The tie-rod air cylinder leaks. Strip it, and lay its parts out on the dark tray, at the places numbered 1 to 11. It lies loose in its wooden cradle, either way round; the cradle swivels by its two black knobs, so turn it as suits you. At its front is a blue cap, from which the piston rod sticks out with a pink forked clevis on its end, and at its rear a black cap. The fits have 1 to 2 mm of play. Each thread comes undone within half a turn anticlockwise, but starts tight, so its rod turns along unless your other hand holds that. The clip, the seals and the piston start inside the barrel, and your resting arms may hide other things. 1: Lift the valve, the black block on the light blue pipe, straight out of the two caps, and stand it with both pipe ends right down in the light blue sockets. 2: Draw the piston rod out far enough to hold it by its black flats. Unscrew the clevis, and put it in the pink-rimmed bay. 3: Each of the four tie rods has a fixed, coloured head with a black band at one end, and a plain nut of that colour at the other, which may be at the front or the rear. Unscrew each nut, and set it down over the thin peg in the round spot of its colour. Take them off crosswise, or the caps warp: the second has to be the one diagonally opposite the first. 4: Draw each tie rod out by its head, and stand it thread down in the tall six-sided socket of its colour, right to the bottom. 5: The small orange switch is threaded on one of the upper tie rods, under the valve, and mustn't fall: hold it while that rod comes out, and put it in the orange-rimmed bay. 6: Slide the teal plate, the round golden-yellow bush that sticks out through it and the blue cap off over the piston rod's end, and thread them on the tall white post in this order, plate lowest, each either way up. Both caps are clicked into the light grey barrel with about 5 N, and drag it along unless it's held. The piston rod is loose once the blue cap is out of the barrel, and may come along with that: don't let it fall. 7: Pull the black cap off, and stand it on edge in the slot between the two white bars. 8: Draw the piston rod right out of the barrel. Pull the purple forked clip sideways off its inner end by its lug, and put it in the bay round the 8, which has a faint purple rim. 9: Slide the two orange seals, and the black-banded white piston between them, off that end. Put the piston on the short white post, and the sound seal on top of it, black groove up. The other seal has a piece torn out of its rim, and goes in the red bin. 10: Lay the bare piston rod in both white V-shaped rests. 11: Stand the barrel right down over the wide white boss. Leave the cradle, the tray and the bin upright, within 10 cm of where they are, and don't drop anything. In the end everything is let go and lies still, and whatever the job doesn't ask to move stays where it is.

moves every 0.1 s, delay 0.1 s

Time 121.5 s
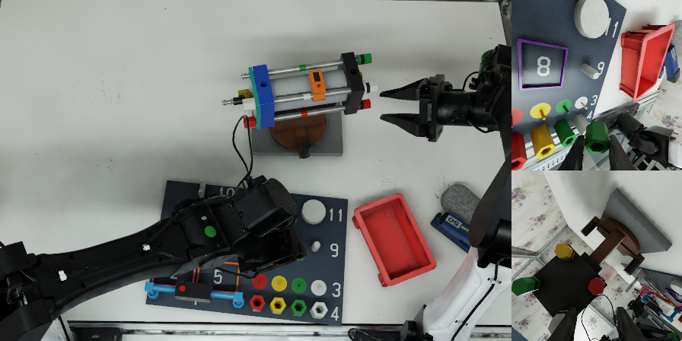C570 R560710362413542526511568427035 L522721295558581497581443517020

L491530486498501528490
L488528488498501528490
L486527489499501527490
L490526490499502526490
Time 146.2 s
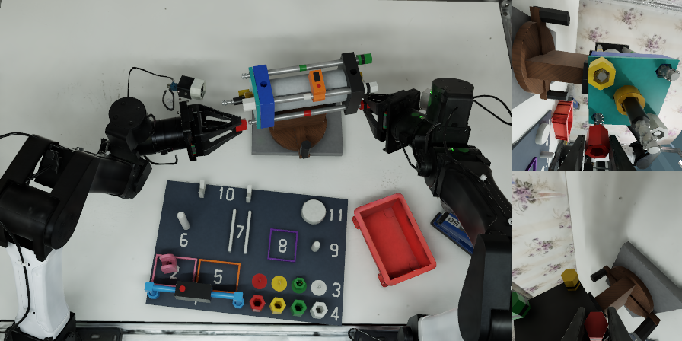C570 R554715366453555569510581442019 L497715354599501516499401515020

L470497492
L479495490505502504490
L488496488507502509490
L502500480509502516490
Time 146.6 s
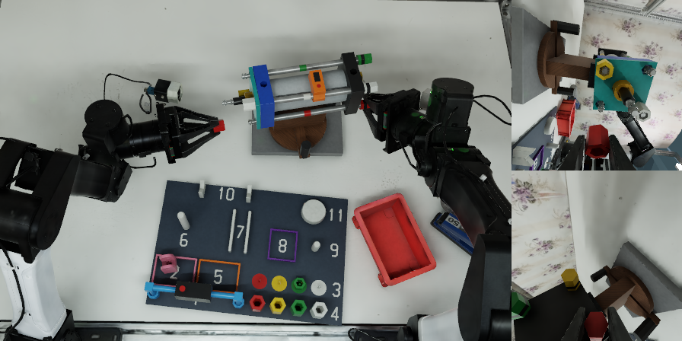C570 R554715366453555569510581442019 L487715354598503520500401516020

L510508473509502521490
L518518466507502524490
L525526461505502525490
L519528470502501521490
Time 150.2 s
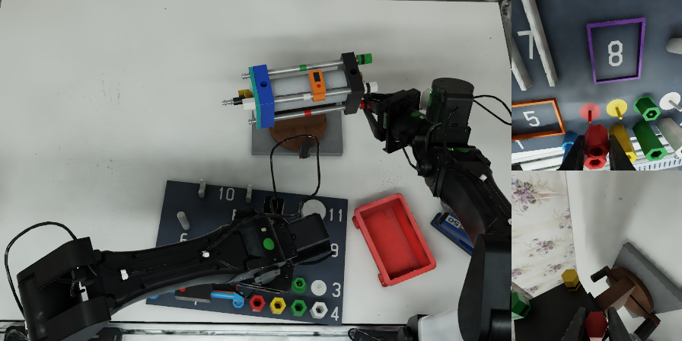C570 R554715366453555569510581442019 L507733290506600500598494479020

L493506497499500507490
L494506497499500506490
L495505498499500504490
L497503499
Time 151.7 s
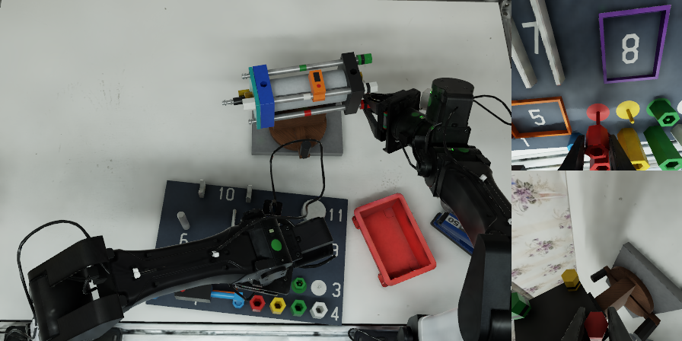C570 R554715366453555569510581442019 L505736290499600499598500479020

L502499502
L502499502
L502499502
L502499502
L502499501
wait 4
L499501501
L499502501
L499502501
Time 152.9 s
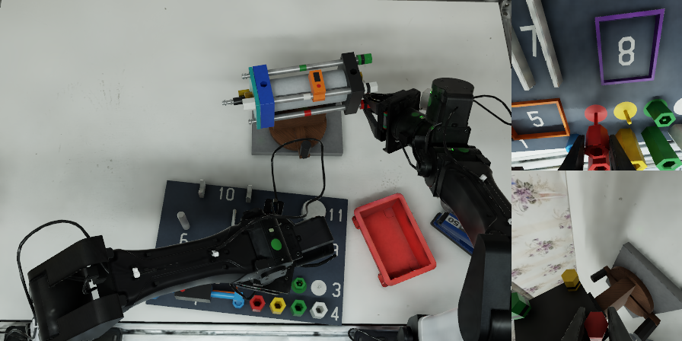C570 R554715366453555569510581442019 L506735290500600500598500479020

L499502500
L498504499
L498505499
L498507499
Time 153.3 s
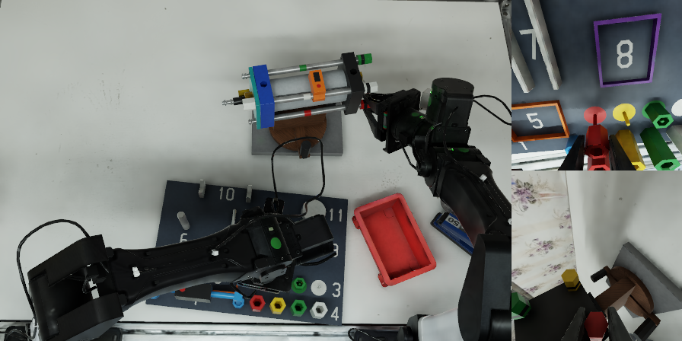C570 R554715366453555569510581442019 L506735291501600500598499479020

L497508498
L496510498
L495511497
L494511497
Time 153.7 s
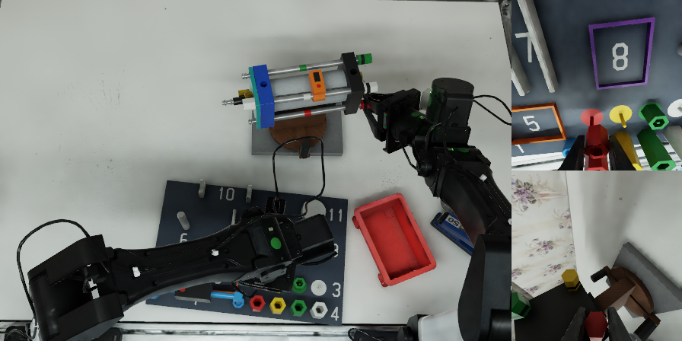C570 R554715366453555569510581442019 L507736291503600500598498479020

L494509497
L494507497
L494507497
L494507497
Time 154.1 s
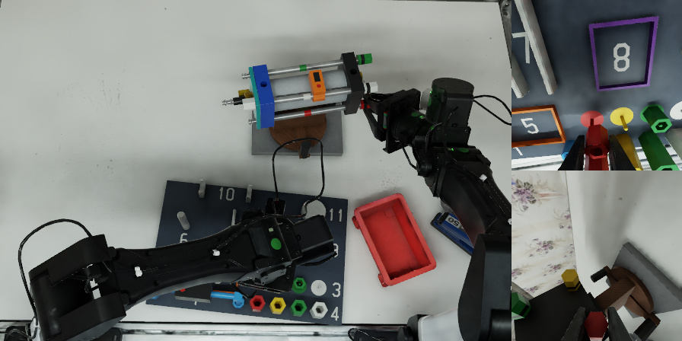C570 R554715366453555569510581442019 L507737291502600500598498479020

L495506498
L496504498
L497504498
L496504498
L495503497
L494502497
L494502497
L494502497
L494502497
L494502497
L494502497
L494502497
L494502497
L494502497
L494502497
L494496497
L493491497
L493491497
L493491497
L493491497
L493491497
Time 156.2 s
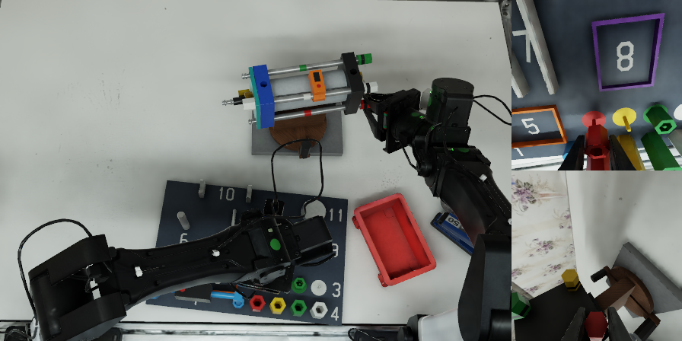C570 R554715366453555569510581442019 L506737290501600500598499479020

L497491498
L502491500
L505492501
L506494502
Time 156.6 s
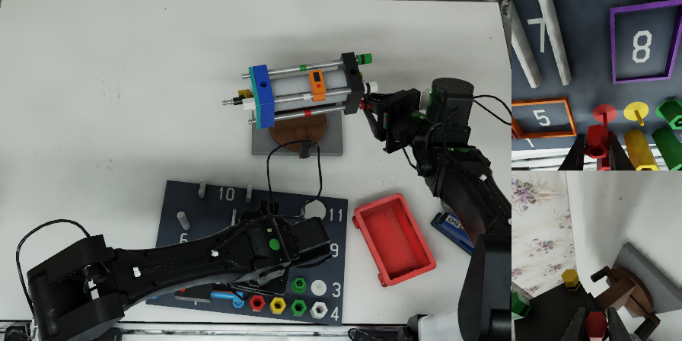C570 R554715366453555569510581442019 L503736290498600499598502479020

L506496502
L505498502
L504499501
L503500501
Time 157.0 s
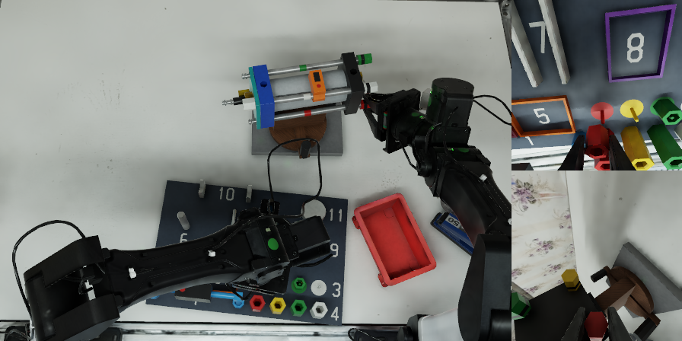C570 R554715366453555569510581442019 L504735290499600499598501479020

L503500501
L502500501
hold
hold
hold
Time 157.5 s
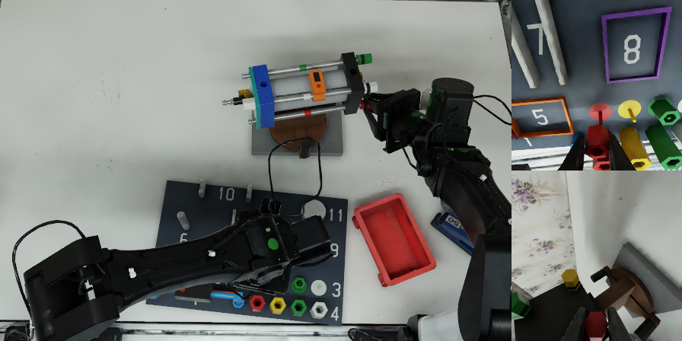C570 R554715366453555569510581442019 L504735290500600499598500479020

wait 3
L502500500
L503501501
L503501501
L501502500
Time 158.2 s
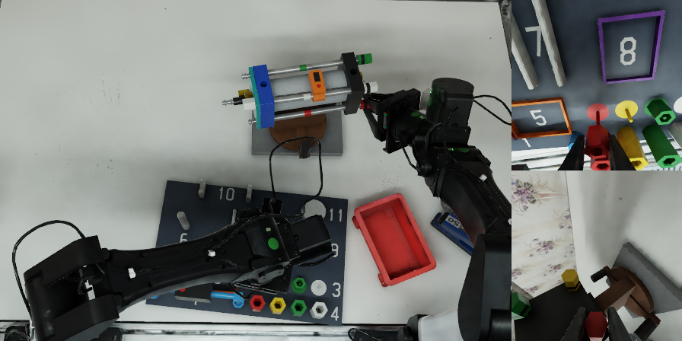C570 R554715366453555569510581442019 L505734290501600500598499479020

L500506499
L500508500
L500510500
L500512499
L499514499
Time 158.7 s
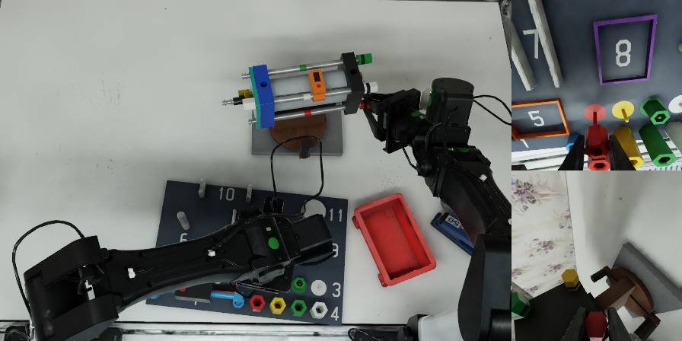C570 R554715366453555569510581442019 L506734291502600500598498479020

L497516499499500503490
L496516498499500504490
L494516497498500504490
L493516497498500505490
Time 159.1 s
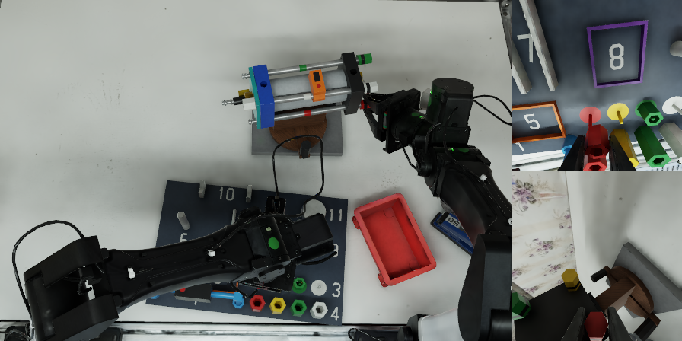C570 R554715366453555569510581442019 L507734291504600501598496479020

L493516497498500505490
L492516497498500505490
L492516497498500505490
L493514497498500505490
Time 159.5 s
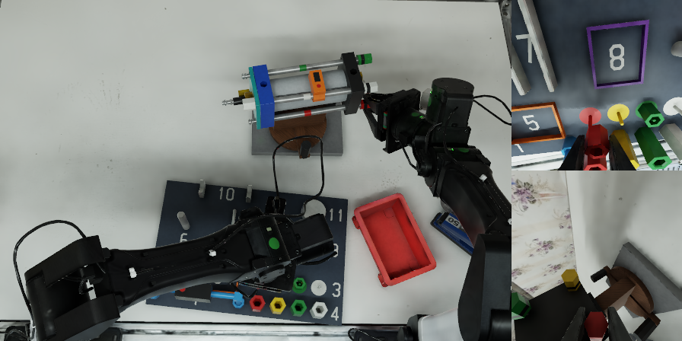C570 R554715366453555569510581442019 L507735291503600501598497479020

L496508498499500503490
L499502499
hold
hold
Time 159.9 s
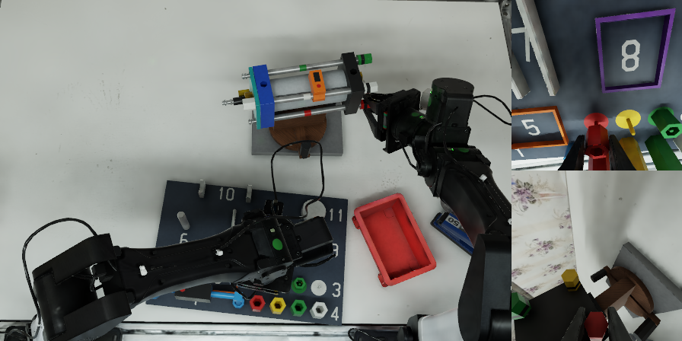C570 R554715366453555569510581442019 L506738290500600499598500479020

L500502499
L499505499
L500506499
L500508500
L502508500
L502509500
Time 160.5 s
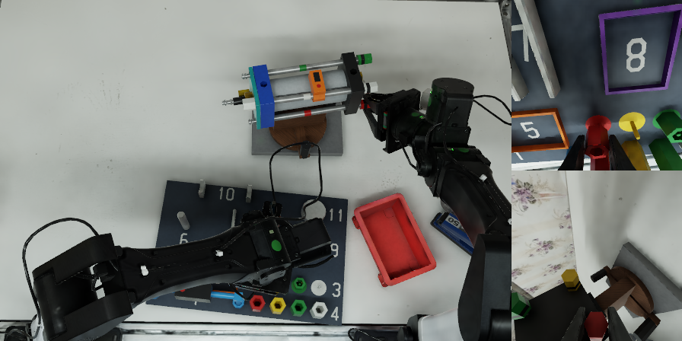C570 R554715366453555569510581442019 L505740290500600499598500479020

L502507500
L502504500
L502502500
hold
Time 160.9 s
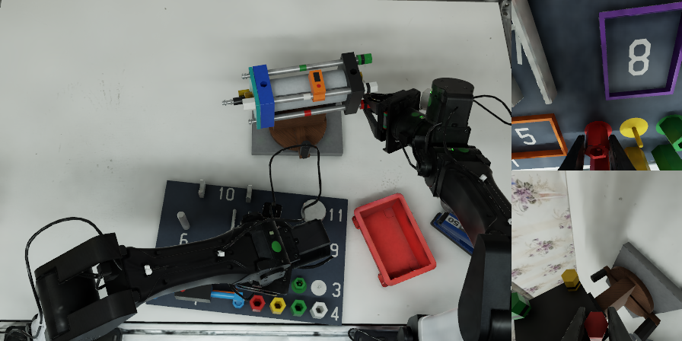C570 R554715366453555569510581442019 L505742290500600499598500479020

hold
hold
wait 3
L500500501500500500514
L500500501500500500508
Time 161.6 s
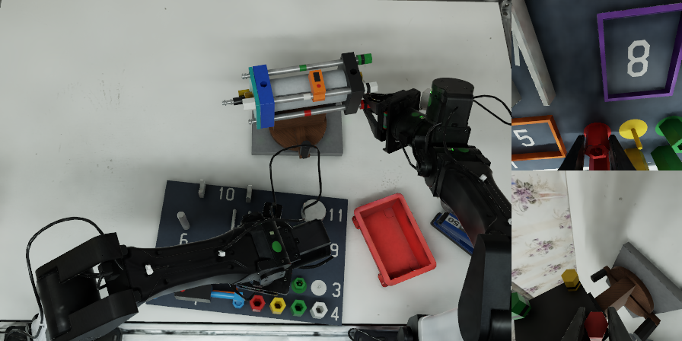C570 R554715366453555569510581442019 L505742290500600499598500479020

L500500500500500500507
hold
hold
hold
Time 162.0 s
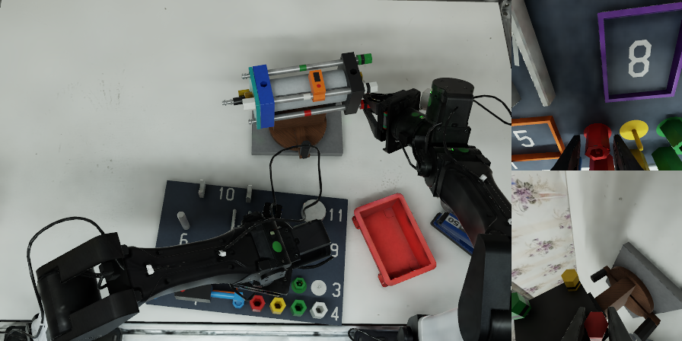C570 R554715366453555569510581442019 L505742290500600499598500479028

hold
L500489501
L499479501
L499469501
L500461501
L500467501
L498475500
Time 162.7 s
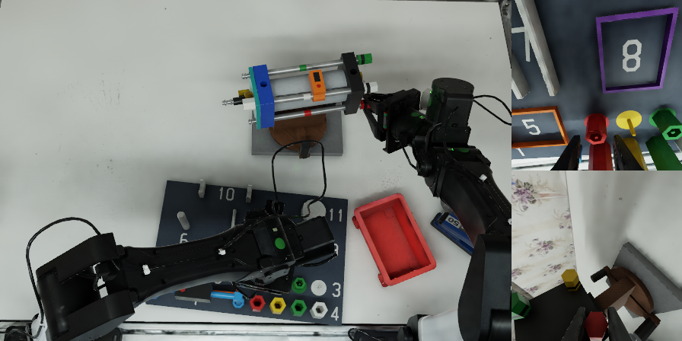C570 R554715366453555569510581442019 L506738291499600499598501479028

L496482500
L497486500
L499486501
L500486501
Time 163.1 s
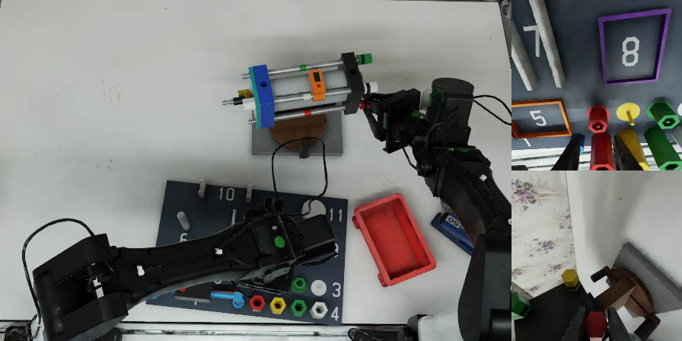C570 R554715366453555569510581442019 L505735290498600499598502479028

L501487501
L502490502
L501495501
hold
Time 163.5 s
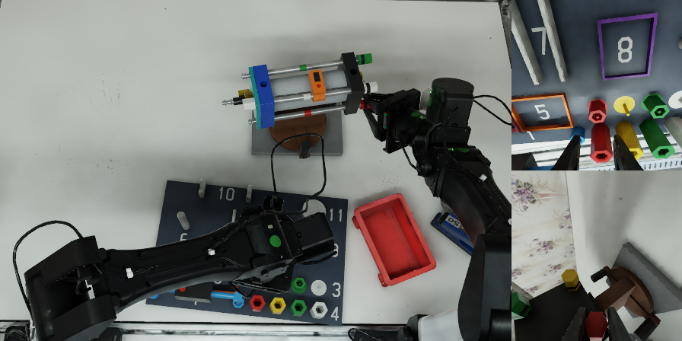C570 R554715366453555569510581442019 L505732290500600499598500479028

hold
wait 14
R503500501503500501490
R506499501505500501490
R506499502508500502490
